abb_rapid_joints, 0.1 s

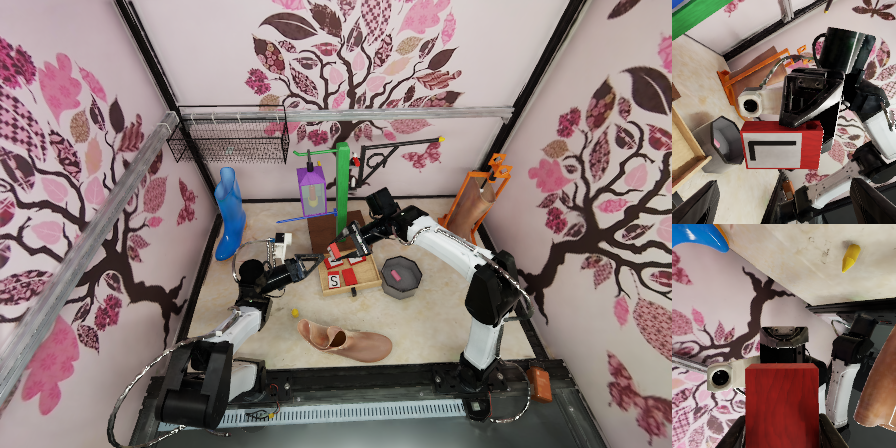R joints 33 108 96 -40 -58 102, 299 63 262, -20 88 -43, -80 -40 -45, 41. L joints -9 70 21 54 57 -68, 275 118 253, 41 -91 5, -43 -15 89, 89. Camera -137 84 911, 64 -3 -77, -4 -100 0
T_ROB_R: MoveAbsJ [33.3,107.8,95.7,-40.4,-57.6,102.4], vmax, fine, tool0;
T_ROB_R: g_MoveTo 41.3;
T_ROB_L: MoveAbsJ [-8.6,69.9,21.5,54.3,56.6,-67.9], vmax, fine, tool0;
T_ROB_L: g_MoveTo 89.3;

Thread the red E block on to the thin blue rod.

T_ROB_R: MoveAbsJ [33.3,108.0,95.7,-40.7,-57.4,102.4], vmax, fine, tool0;
T_ROB_R: g_MoveTo 0.0;
T_ROB_L: g_MoveTo 90.3;
